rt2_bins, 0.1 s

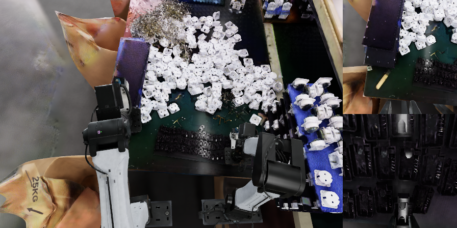R 204 -213 25, 7 0 -100, -8 -100 0, 15. L 276 183 353, 55 -1 -83, -1 -100 0, 22. Camera -19 59 982, 43 -2 -90, -4 -100 0

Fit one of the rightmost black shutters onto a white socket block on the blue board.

0 127 127 134 128 128 128 228 128 128 128 128 128 128 195
